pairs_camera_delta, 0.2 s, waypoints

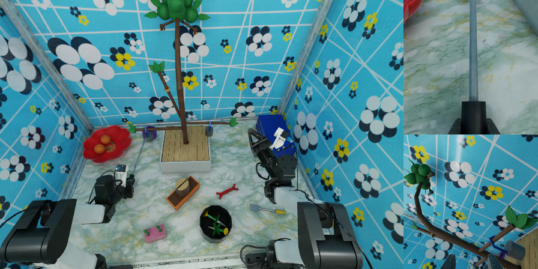R 191 -7 727, -44 -81 39, 22 32 92, 29. L -334 215 876, 13 -25 96, 99 10 -11, 20. Camera 839, -1 -65 -76

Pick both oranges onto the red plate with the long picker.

R: position x=+0 y=+0 z=+0 rotation rx=+0.1 ry=+0.0 rz=+0.0 grip=+1 | L: position x=-8 y=+10 z=+4 rotation rx=+0.6 ry=-3.1 rz=-1.2 grip=-20
